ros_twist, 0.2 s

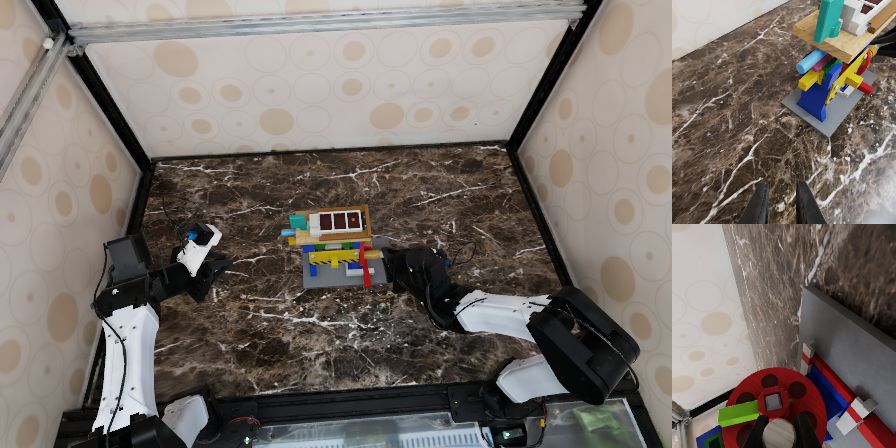R 329 -107 92, 80 35 -48, -52 2 -85, 15. L 278 253 201, 57 -63 -53, -74 -67 0, 19. Camera -113 46 927, 54 -4 -84, -7 -100 0

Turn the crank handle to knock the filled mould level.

right_twist: {linear: {x: 0.012, y: 0.000, z: -0.005}, angular: {x: -0.03, y: 0.05, z: 0.02}}
right_gripper: {position: 0.013}
left_twist: {linear: {x: 0.000, y: 0.000, z: 0.000}, angular: {x: 0.00, y: 0.00, z: 0.00}}
left_gripper: {position: 0.019}
